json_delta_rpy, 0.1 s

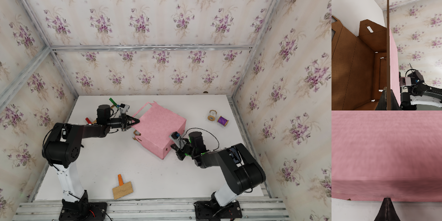R 301 -107 52, 48 69 -54, 82 -58 -2, 0. L 413 87 136, 22 -95 -20, -17 -24 96, 3. Camera -141 -57 885, 65 -1 -76, -1 -100 1

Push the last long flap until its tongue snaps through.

{"right": {"position": {"x": 0.2, "y": 1.0, "z": 0.0}, "rotation": {"roll": -0.1, "pitch": -0.1, "yaw": -0.1}}, "left": {"position": {"x": -0.5, "y": -0.4, "z": 0.2}, "grip": 0.00}}
